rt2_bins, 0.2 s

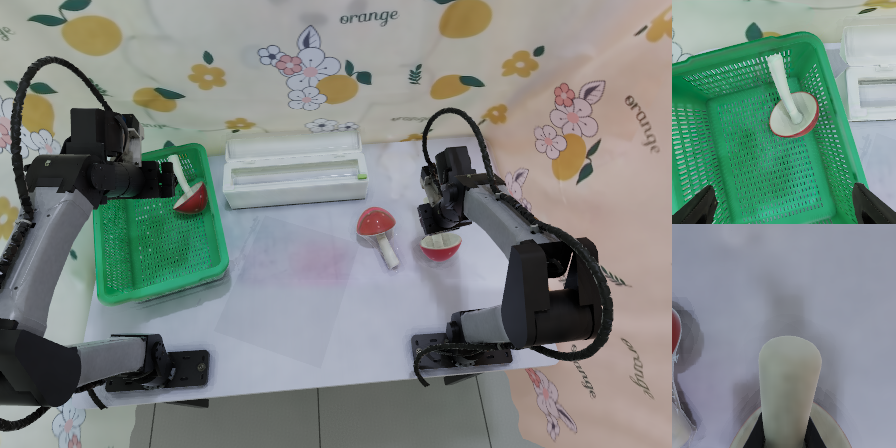R 269 -290 60, 24 5 -97, 18 -98 0, 18. L 322 290 216, 52 1 -85, -1 -100 -1, 90. Camera -129 -44 868, 46 -3 -89, -7 -100 0

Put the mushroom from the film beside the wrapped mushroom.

0 127 128 128 128 128 128 151 128 128 128 128 128 128 7
